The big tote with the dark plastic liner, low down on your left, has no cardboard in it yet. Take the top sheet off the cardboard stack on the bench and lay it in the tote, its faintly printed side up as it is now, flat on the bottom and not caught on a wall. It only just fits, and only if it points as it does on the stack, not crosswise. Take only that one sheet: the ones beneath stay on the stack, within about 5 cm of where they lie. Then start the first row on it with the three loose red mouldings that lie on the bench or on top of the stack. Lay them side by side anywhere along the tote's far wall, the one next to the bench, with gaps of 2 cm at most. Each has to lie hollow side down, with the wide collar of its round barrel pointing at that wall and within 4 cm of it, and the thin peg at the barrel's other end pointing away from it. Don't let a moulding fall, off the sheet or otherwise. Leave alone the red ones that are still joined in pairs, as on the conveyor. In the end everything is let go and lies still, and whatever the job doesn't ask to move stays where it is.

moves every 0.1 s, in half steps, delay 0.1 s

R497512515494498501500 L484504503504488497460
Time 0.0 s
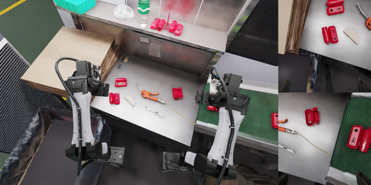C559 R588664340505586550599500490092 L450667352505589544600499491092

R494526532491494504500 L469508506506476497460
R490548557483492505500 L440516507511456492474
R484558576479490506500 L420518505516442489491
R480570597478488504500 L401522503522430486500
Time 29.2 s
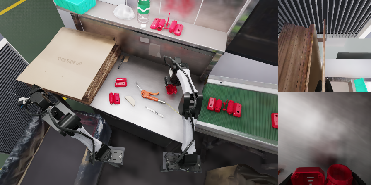C559 R563727401498599516600500509073 L343689375435499576501400500004

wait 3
L500512500
L500522500
L500536500
L500554502497500494497
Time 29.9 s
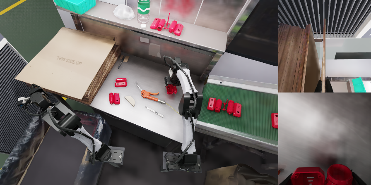C559 R563727401498599516600500509073 L343686375435495575505400497004

L498566502494500491497
L496574503492500489497
L496572503492500489527
L498562502492500489527
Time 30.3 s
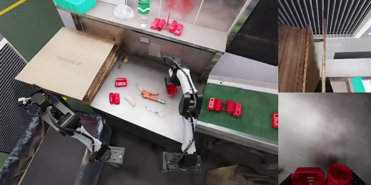C559 R563727401498599516600500509073 L343688375434494575504400496013

L498558502492500491516
L499560504490500492500
L499560504489500494500
L499560504487502494500
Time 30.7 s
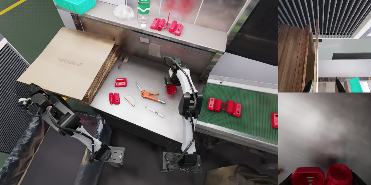C559 R563727401498599516600500509073 L342689374434494575502400495029

L501552504489502496500
L502530502491502498500
L503516507
L505510513
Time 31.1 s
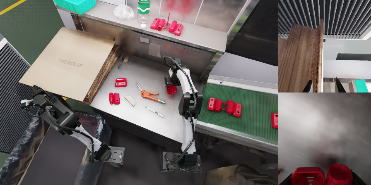C559 R563727401498599516600500509073 L342694375434498575500400498029

L506508519
L506506521
L504500520
L505496517
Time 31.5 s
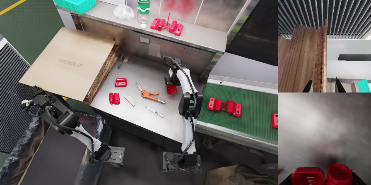C559 R563727401498599516600500509073 L342696375434500575499400500029

L503494514
L503492514
L503492514
L503492514
L500492512
L498490509
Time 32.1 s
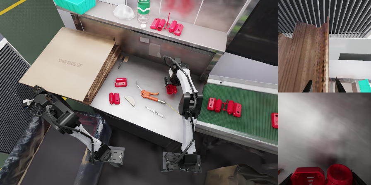C559 R563727401498599516600500509073 L343697376434501575499400500029

L497492505
L498494502
hold
hold
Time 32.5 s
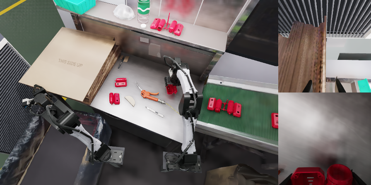C559 R563727401498599516600500509073 L343696377434500575500400500029

hold
L500500500500500502478
L500500500500500502478
L500500502500500500492
L502498500
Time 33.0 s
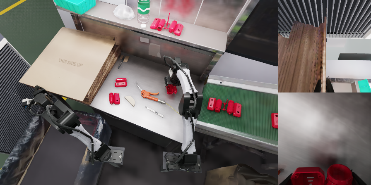C559 R563727401498599516600500509073 L343696377434500575500400500006

hold
hold
L502498500500500500494
L500498500500500500494
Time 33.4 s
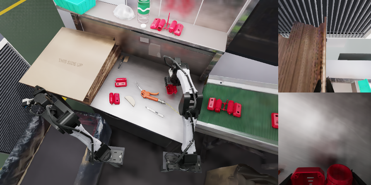C559 R563727401498599516600500509073 L343695377434500575500400500004

hold
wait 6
L500490498
L499482494
L498474490
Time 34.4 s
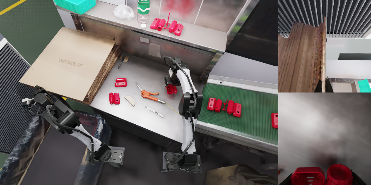C559 R563727401498599516600500509073 L342695377434500575500400500004

L499466486
L499460484
L499454482
L499458486505500505497
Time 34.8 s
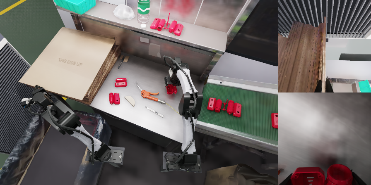C559 R563727401498599516600500509073 L343694377434503575498400502004

L497460486505500505497
L497462486505500505497
L497462486505500505497
L497462486505500505497
L497462486505500505497
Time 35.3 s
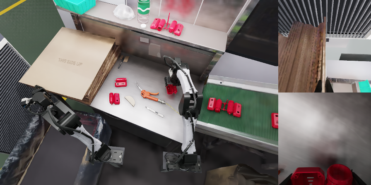C559 R563727401498599516600500509073 L343694377434503575498400502004

L498464488505500505497
L499474492505500503497
L499486496
L500494500
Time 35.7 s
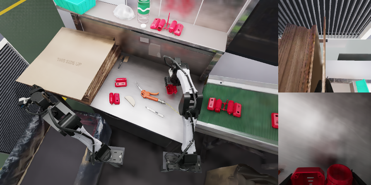C559 R563727401498599516600500509073 L342690375434501575500400501004

L500496500
L500496502
L500496500
L500496500
L500496500
L500496502
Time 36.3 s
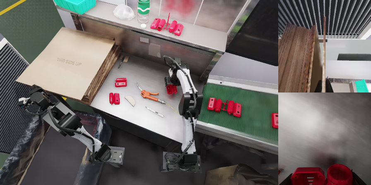C559 R563727401498599516600500509073 L342690375434501575500400501004

L500496502
L500496502
L500496502
L500496502
L497492482
L493488463
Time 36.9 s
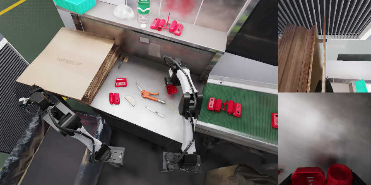C559 R563727401498599516600500509073 L342690375434501575499400500004

L488484437498500502497
L489490421496498499497
L491500408491500496497
L493508400491502494497
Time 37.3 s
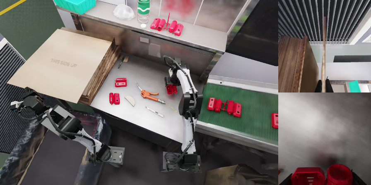C559 R563727401498599516600500509073 L338682362432498573502400499004

L491508390489502496497
L492508385489502496497
L494510383489504494497
L496510385489506494497
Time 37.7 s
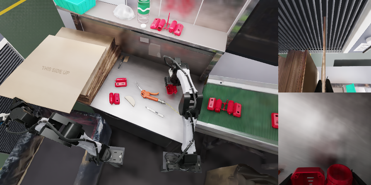C559 R563727401498599516600500509073 L333677341429499571503400502004

L499512386489506494497
L499510388491506494497
L497506391491508494497
L493496389491508496497
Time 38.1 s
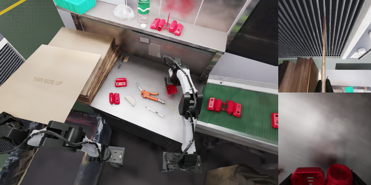C559 R563727401498599516600500509073 L331676318428505569499400505004

L491484390492508500497
L493478389493508503497
L494484391492510501497
L491494390491510498497
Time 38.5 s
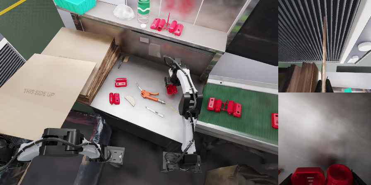C559 R563727401498599516600500509073 L328670296426506568500400508004

L487504390493510497497
L483520387493510495497
L482530385495510493497
L484528383495510495497
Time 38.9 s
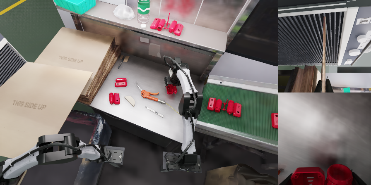C559 R563727401498599516600500509073 L326664274426508567499401512004

L486522383496510501497
L486522383496512503497
L487530387495512505497
L488536392493514507497
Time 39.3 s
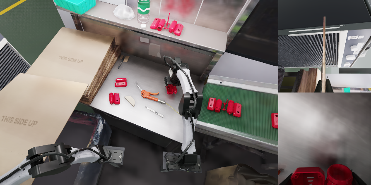C559 R563727401498599516600500509073 L324660252426509567502401515004

L487550413488514514497
L489560431483514519497
L489578465479514518497
L490588488477514517497
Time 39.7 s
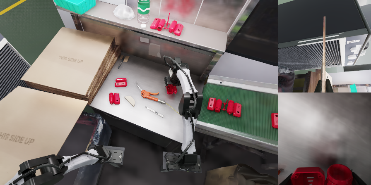C559 R563727401498599516600500509073 L324662239427508568511403523004

L491590506475512517497
L490588512473510517497
L491584516480508512497
L491590516486506503497
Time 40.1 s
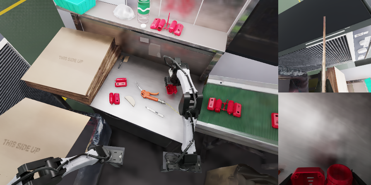C559 R563727401498599516600500509073 L324667239428510569524410538004

L492580514495504497497
L490566514499504494497
L492562512504504491497
L492556512506504491497
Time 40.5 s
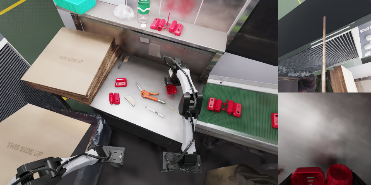C559 R563727401498599516600500509073 L323670239428511568527414542004

L492556512508504488497
L492556512508504488497
L494550509506502489497
L495544505506502491497
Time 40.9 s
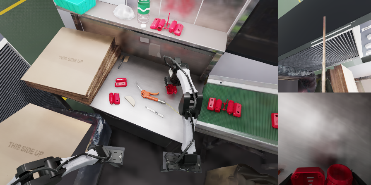C559 R563727401498599516600500509073 L323673241429512569526413541004

L496532499505500493497
L498516498
hold
hold
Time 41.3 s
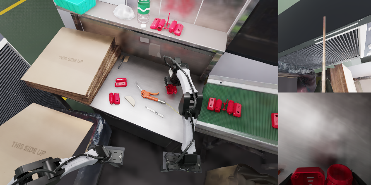C559 R563727401498599516600500509073 L323677241429513570523411539004

L500496500
hold
L500496500
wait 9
L493506497
L487516496
L487530496
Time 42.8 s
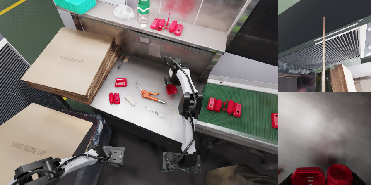C559 R563727401498599516600500509073 L322677240429512570524411540004

L487544496
L493550497
L496556501505500495497
L502558500505500495497
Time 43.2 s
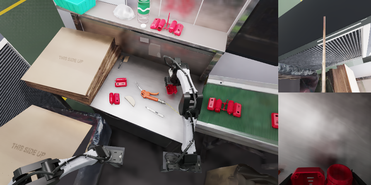C559 R563727401498599516600500509073 L321682240429512569526412541004

L508558500505500495497
L518552499505500493497
L526546495505500495497
L531538492
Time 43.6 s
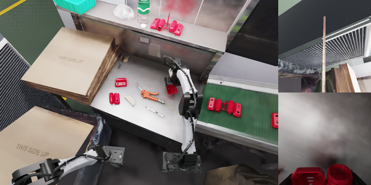C559 R563727401498599516600500509073 L322690241429512570523411539004

L535532491
L532524488
L526520489497502507497
L519520494498504509497
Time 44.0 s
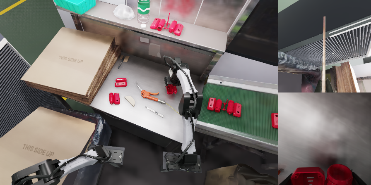C559 R563727401498599516600500509073 L325697240429513569520410538004

L513526495497504507497
L511534496
L509544496
L507560497
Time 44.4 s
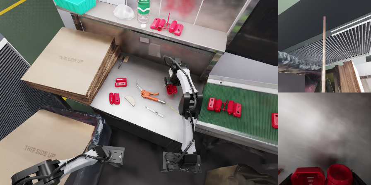C559 R563727401498599516600500509073 L326700240429513569523411540004

L504570499
L500582502503500495497
L497590505505500493497
L495596505506498491497
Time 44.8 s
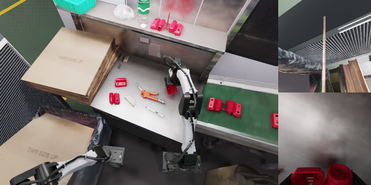C559 R563727401498599516600500509073 L325711239429513569524412541004

L493600505504496489497
L495600507505494485497
L495596507501494485497
L499592504501492484497
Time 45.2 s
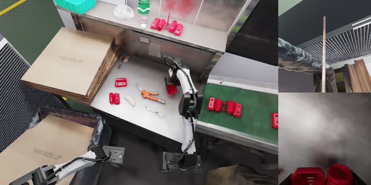C559 R563727401498599516600500509073 L324725240428515568520411540004

L500590502499492484497
L500582502498494488497
L501576504496494491497
L501566504497496493497
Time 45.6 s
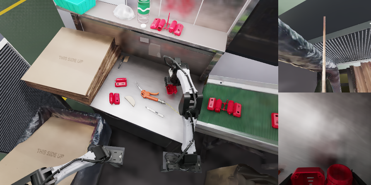C559 R563727401498599516600500509073 L324736241427520566512409540004

L501560506497498494497
L503554504
L503550506
L503534504
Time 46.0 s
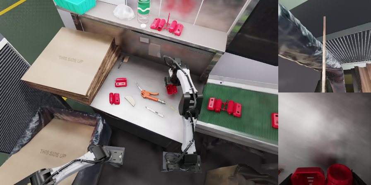C559 R563727401498599516600500509073 L324744241427522565509409541004

L501522504
L501514504
L501512504
L500512502
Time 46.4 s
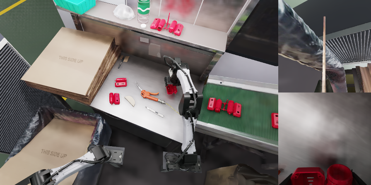C559 R563727401498599516600500509073 L324745241427522565509409541004

L500512502
L500512502
L500506502
hold
hold
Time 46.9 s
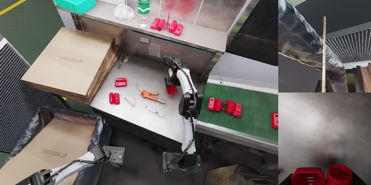C559 R563727401498599516600500509073 L324746242427522565509409541004

hold
hold
hold
L500500498498500500514
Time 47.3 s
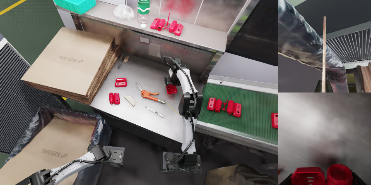C559 R563727401498599516600500509073 L324746242427522565509409541004

L500500498498500500511
L500500498498498500507
hold
hold
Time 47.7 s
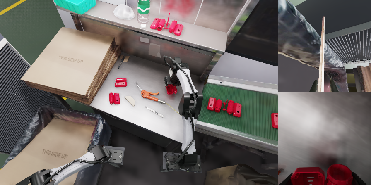C559 R563727401498599516600500509073 L324747242427523565509410542015

hold
L503500507500504498500
L505502515499510496500
L504500522497514496500
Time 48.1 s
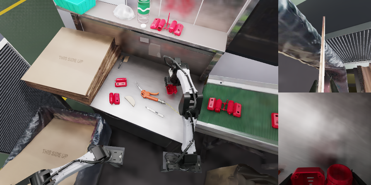C559 R563727401498599516600500509073 L326749243429525566504408539015

L494488520491516506500
L492488520490516510500
L494490520490516510500
L494492513494512509500
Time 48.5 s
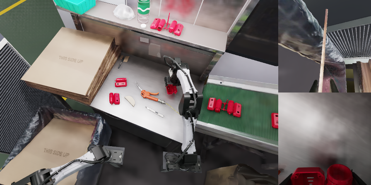C559 R563727401498599516600500509073 L326748246434528570504409541015

L494494509494510511500
L493496507498506509540
L495496505499506506540
L495496505501504506540
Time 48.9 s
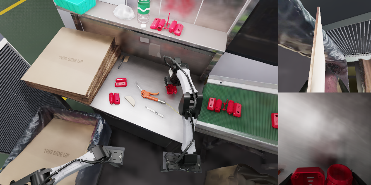C559 R563727401498599516600500509073 L326748246435529570507410543054

L494494503501504506538
L497494505503504504525
L498492502503502504507
L498492502
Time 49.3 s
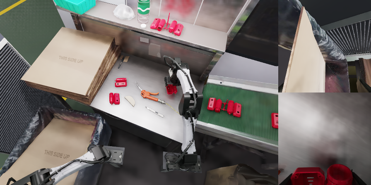C559 R563727401498599516600500509073 L326748247435528571508410543091

L498494502
hold
L503508504494502499500
L503516507485504499500
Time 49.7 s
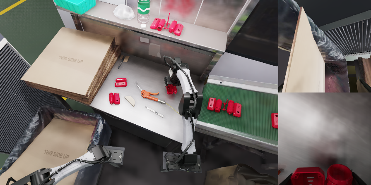C559 R563727401498599516600500509073 L326748247436527572510410543091

L501526508476504503500
L496534503467504506500
L497542496464502505500
L499548494464500505500
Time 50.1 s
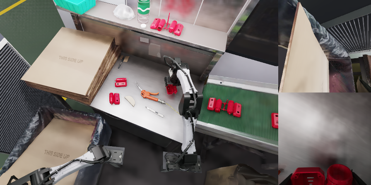C559 R563727401498599516600500509073 L326751249437532571513415551091

L500552492464498505500
L504558491464496503500
L511564492465496499500
L511566492467494496500
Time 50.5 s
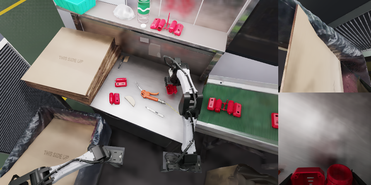C559 R563727401498599516600500509073 L324755248435539565518425564091

L510566490467496498500
L510568490467496498500
L512570490467496498500
L513570491465494497500
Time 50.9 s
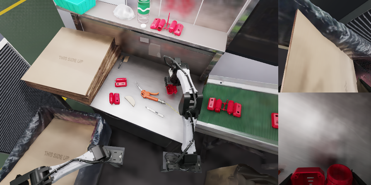C559 R563727401498599516600500509073 L324762247433546559521436574091

L513570491467494496500
L515570491467494496500
L514574489467496496500
L516576489469496496500
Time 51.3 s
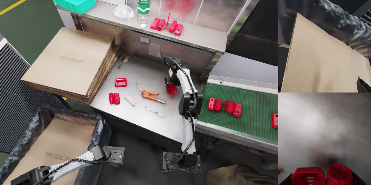C559 R563727401498599516600500509073 L323768246431552550522449583091

L514578489469496496500
L516578489469494496500
L516578489471494495500
L518580488472494493500
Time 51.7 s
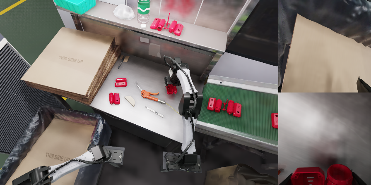C559 R563727401498599516600500509073 L322776244428556542524463590091

L520582488476494492500
L518582488478494492500
L516580489478494494500
L512574488479496496500
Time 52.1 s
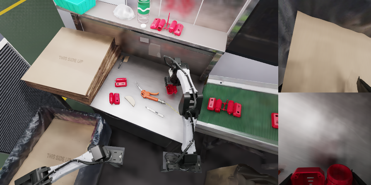C559 R563727401498599516600500509073 L323786243428559535523473594091

L508570488477496496500
L506566487475496499500
L506560487473496499500
L505554485471496499500
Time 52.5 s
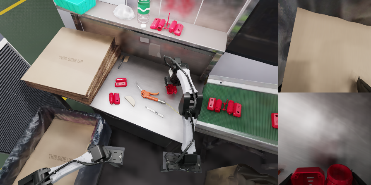C559 R563727401498599516600500509073 L325796241427562528522482596091

L505542483468498502500
L504534479464498503500
L506530477462498501500
L510530476461496499500
